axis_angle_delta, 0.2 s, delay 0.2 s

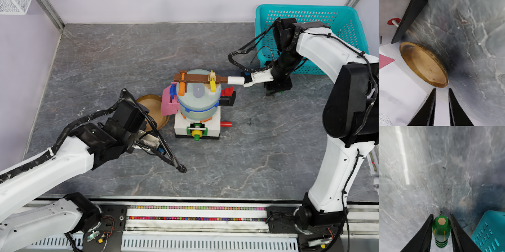R 412 -247 34, -1 8 -100, 100 6 -1, 29. L 260 188 64, 55 3 -84, -75 47 -47, 23. Camera 5 -2 693, 38 3 -92, 1 -100 -3

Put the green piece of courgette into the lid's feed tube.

right position: -0.1 0.0 1.9; rotation: -0.13 -0.99 0.03 0.7; gripper: 2.2
left position: 0.0 0.0 0.0; gripper: 2.2
